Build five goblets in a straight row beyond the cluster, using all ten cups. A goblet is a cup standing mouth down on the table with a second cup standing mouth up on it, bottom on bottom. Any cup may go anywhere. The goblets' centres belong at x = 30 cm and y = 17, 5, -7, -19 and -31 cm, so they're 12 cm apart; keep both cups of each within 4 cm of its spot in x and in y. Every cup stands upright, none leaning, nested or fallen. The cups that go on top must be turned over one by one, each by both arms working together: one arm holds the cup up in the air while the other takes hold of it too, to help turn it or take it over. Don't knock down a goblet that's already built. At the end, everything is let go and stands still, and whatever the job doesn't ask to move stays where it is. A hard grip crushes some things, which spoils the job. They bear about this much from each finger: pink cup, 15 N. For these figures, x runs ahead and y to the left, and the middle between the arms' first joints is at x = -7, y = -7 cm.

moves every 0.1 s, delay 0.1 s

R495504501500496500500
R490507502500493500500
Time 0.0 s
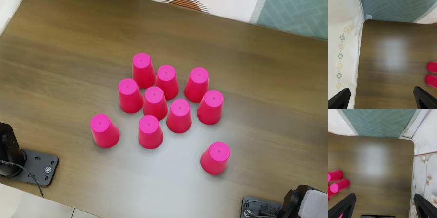C567 R586602325511588546598499478092 L414602364510588547598501479092

R479516503500487500500
R468520506502481500500
R467515507504481500500
R466512508506481500500
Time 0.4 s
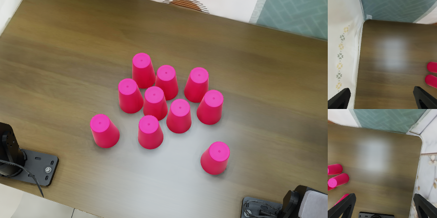C567 R581610325506590542599499488092 L414602364510588547598501479092

R464512510507481501500
R459517510507480501500
R468511510507485501500
R468511510507485501472
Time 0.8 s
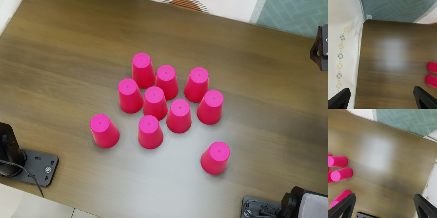C567 R571617327498590543600500506092 L414602364510588547598501479092

R466512511507485501472
R460517510506482502485
R468511509506485502500
R469510510506486502500
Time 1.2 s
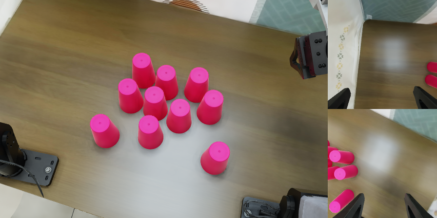C567 R562624328492590543598500519065 L414602364510588547598501479092

R465511510506486502500
R458517509506484503500
R466513508505487503500
R466512510505489503500
